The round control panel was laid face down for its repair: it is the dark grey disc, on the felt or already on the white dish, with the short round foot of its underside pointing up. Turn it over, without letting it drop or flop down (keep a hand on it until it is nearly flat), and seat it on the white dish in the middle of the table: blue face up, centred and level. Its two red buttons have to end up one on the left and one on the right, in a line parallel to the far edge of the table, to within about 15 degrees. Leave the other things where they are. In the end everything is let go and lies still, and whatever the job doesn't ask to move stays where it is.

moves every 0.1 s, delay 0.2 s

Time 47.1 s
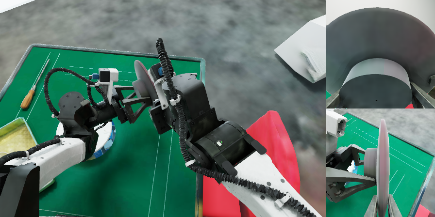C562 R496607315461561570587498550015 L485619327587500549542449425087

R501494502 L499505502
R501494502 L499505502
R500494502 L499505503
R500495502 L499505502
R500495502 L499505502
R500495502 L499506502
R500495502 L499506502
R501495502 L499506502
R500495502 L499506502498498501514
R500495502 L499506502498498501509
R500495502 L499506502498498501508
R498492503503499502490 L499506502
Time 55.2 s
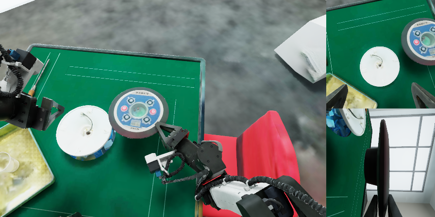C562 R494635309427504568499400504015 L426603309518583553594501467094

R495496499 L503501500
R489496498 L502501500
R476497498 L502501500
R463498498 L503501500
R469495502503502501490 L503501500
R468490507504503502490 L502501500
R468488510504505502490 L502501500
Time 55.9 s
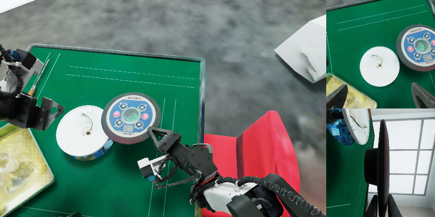C562 R484638305423506564497400506015 L426603309518583553594501467094

R463492510503506502490 L503501500
R457495506502504502490 L503501500
R456499505501504501490 L502501500
R459500507500505500490 L502501500
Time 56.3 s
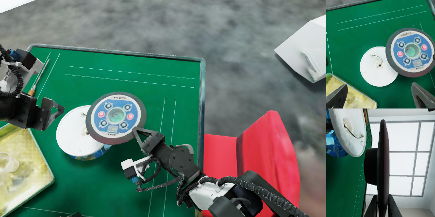C562 R472636304423503564498400503015 L426603309518583553594501467094

R460500507500505500490 L502501500
R459500507500505500490 L503501500
R460501506500505500490 L503501500
R462506506500505500490 L502501500
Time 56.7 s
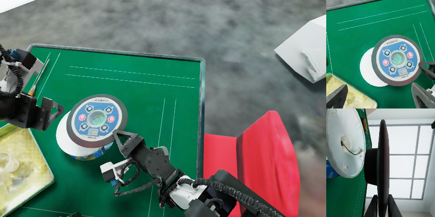C562 R458637303423502563499400502015 L426603309518583553594500467094

R466508505500505500490 L502501500
R474507506500505500490 L502501500
R483510506500504500490 L502501500
R489510506501504501490
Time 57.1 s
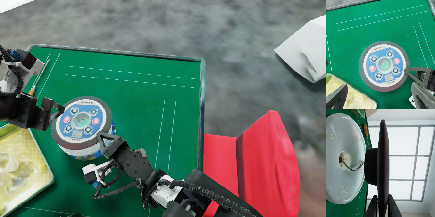C562 R447641302423503564498400502015 L426603309519583553594500466094

R491510506501504501490
R493506505502504502490
R493497504503503504490
R493491504505502506490
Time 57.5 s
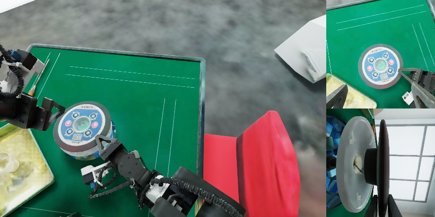C562 R445649302424509565493400506015 L427603309519583553594500466094

R493488505505502507490
R494487504505502507490
R494489504505502506490
R494491504504502505490
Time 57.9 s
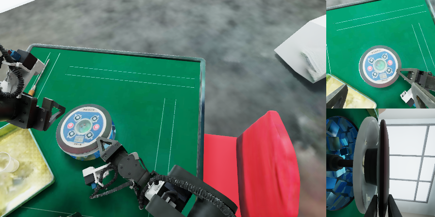C562 R445651302424509565493400505015 L427603309519583553594499466094

R494491504504502505490
R495490504503502504490
R495490503503502504490
R495490503503502504490
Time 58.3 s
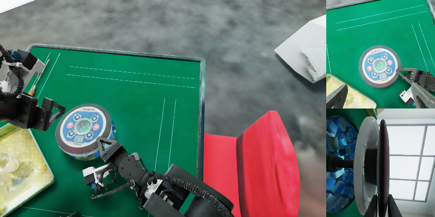C562 R445652303424507565495400504015 L427603309519583553594499466094

R495490503503502504490
R495490503503502504490
R495490503503502504490
R495490503503502504490
R496490503503502504490
R497490502502502503490
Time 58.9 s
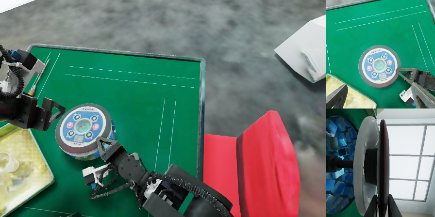C562 R444652303425506565495400504015 L427603309519583553594499466094

R499492501502501502490
R500494501
R499494501
R499494501
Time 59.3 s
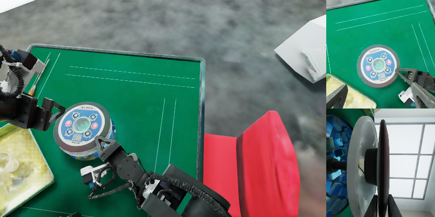C562 R444651303425504566497400503015 L427603309519583553594499466094

R500495501
R499495501
R499495501
R499495501
R499495501
R500495501
R500495501
R500496500
R500497500
R500497500
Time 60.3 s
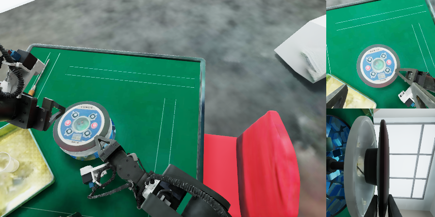C562 R444650303425503566497400502015 L427603309519583553594499466094

R500497500
R500497500
R500497500
R500497500
R500497500
R500498500
R500498500
R500498500
R500498500
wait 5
R499501499
R498504497
R498507497
R498510497
R499515499498500499490
R500518500497500497490
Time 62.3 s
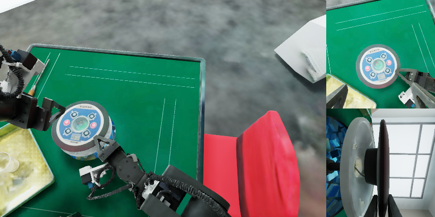C562 R443649303425501566499400501015 L427603309519583553594499466094

R500520500496500496490
R500519500496500495490
R500518500496500495490
R500518500496500495490
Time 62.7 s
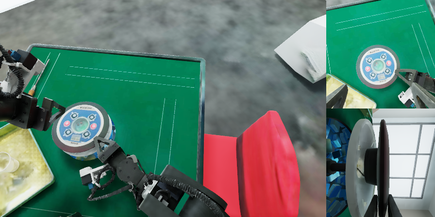C562 R443650302425502566498400501015 L427603309519583553594499466094

R500518500496500495490
R500519500496500495490
R500518500496500495490
R500518500496500496490
R500517500496500496490
R500516500497500496490
R500515500497500496490
R500515500497500496490
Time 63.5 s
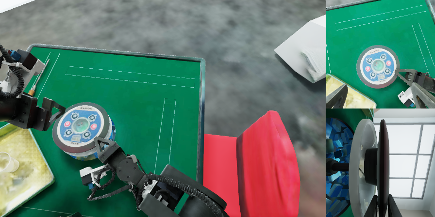C562 R443651302425503566498400501015 L427603309519583553594499466094

R500515500497500496490
R500515500497500496490
R500515500497500496490
R501514500497500497490
R501511500497500497490
R501511500497500497490
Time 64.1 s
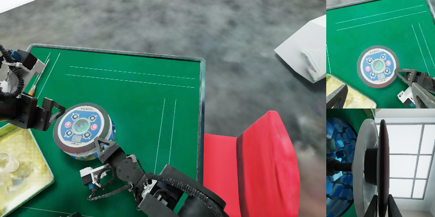C562 R443652303425504566497400502015 L427603309519583553594499466094

R501511499497500497490
R501511500497500497490
R501511500497500497490
R501511499497500497490
R501511499497500497490
R501511499497500497490
R501511500497500497490
R501511499497500497490
R501511499497500497516
R501511499497500497516
R501511499497500497513
R502513499497500497500
R502513499497500497500
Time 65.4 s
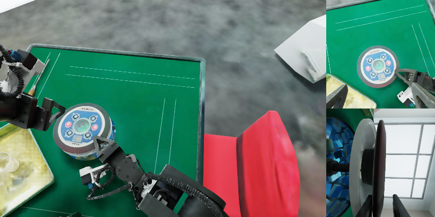C562 R443651303425503566498400502029 L427603309519583553594499466094

R502513499497500497500
R502513499497500497500
R502513498497500497500
R502513499497500497500
R502513499497500497500
R503513497497500497500
R504513496497500497500
R508512493497500497500
R512512489497500497500
R518508483497500497506
R522504479497500497506
R527494475493500493528
R530484472491500491525
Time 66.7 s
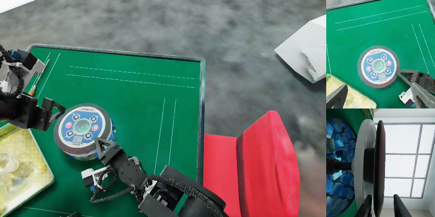C562 R447652299425503566497400502041 L427603309519583553594499466094

R531473471488501489513
R531468471486501488500
R527484476486501487500
R525505480485501485500
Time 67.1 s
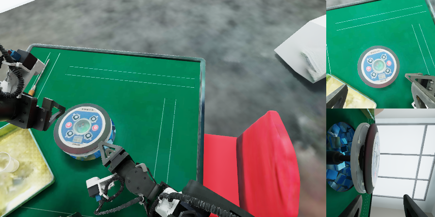C562 R454635292425509566493400506059 L427603309519583553594499466094

R519528486486501485500
R515536489488501486500
R513531491491500490500
R511521492493500493500
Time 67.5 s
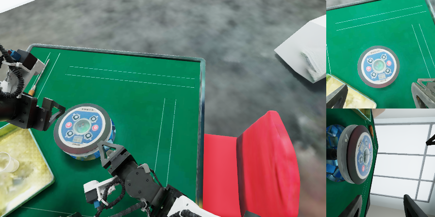C562 R457634289426519565486402512059 L427603309519583553594499466094

R510516493494500495500
R509513494495500496500
R509511494495500497500
R509510494496500497500
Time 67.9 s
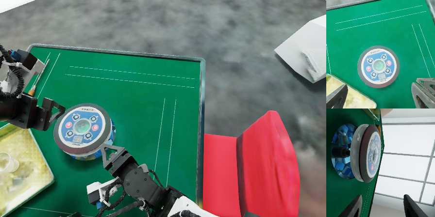C562 R458637289427522565482403514059 L427603309519583553594499466094

R509510494496500497500
R509510494496500497500
R509510494496500497500
R509510494496500497500
R507508495496500498500
R504503497
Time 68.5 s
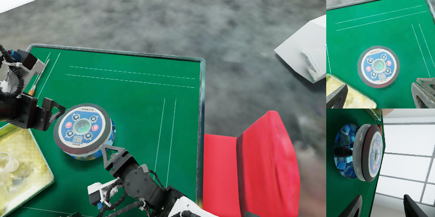C562 R459639288428525564481403516059 L427603309519583553594499466094

R502501499
hold
hold
hold
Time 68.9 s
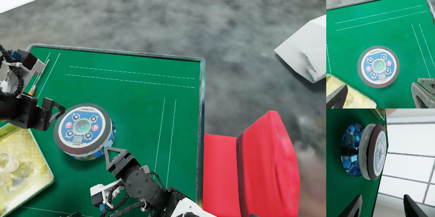C562 R460639288428527564480404518059 L427603309519583553594499466094

hold
hold
hold
hold
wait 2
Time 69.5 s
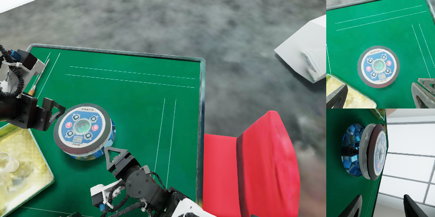C562 R460639288428527564480404518059 L427603309519583553594499466094

hold
hold
hold
hold
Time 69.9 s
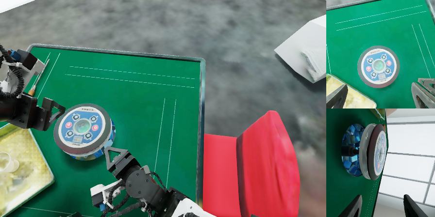C562 R460639288428527564480404518059 L427603309519583553594499466094

hold
hold
hold
hold
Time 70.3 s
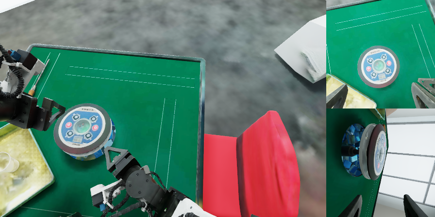C562 R460639288428527564480404518059 L427603309519583553594499466094

done
